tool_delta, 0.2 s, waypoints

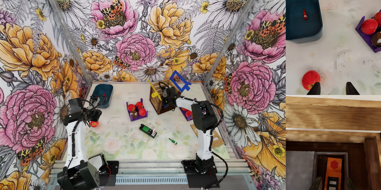R 189 838 646, -23 76 61, 92 -3 39, 32. L -283 677 415, 17 75 64, 97 -1 -25, 36. Camera 879, 1 77 64, 100 -1 0

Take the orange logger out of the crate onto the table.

R484498514501495500501 L500500500500500500501
